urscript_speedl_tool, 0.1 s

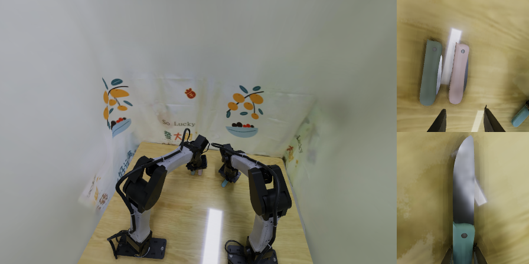R 184 824 396, 10 99 9, 78 -2 -63, 20. L 25 774 437, 23 95 22, 97 -25 5, 37. Camera 838, 2 74 67, 100 -2 0

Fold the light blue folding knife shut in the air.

speedl(in_tool([0.010, -0.007, -0.050, 0.00, 0.00, 0.00]), a=5) # right
rq_move(234) # right
speedl(in_tool([-0.029, 0.015, -0.011, -0.22, 0.09, -0.19]), a=5) # left
rq_move(149) # left
